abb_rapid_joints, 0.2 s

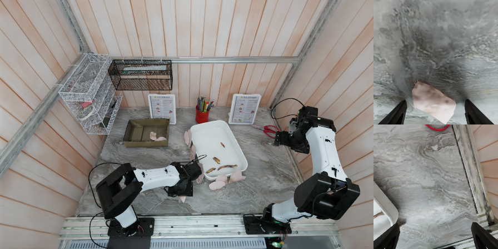R joints -21 87 85 -73 0 0, 294 -415 199, 24 -9 -97, -36 -93 0, 94. L joints -57 95 51 -46 0 -56, 142 84 13, -1 0 -100, -4 -100 0, 73. Camera -110 52 879, 63 0 -78, -1 -100 -1
T_ROB_R: MoveAbsJ [-20.6,86.7,85.0,-73.4,0.4,0.3], vmax, fine, tool0;
T_ROB_R: g_MoveTo 93.6;
T_ROB_L: MoveAbsJ [-56.9,94.8,51.1,-46.2,0.2,-55.5], vmax, fine, tool0;
T_ROB_L: g_MoveTo 72.7;

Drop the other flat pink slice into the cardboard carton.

T_ROB_R: g_MoveTo 94.4;
T_ROB_L: MoveAbsJ [-56.9,94.8,51.1,-46.2,0.2,-55.4], vmax, fine, tool0;
T_ROB_L: g_MoveTo 69.4;
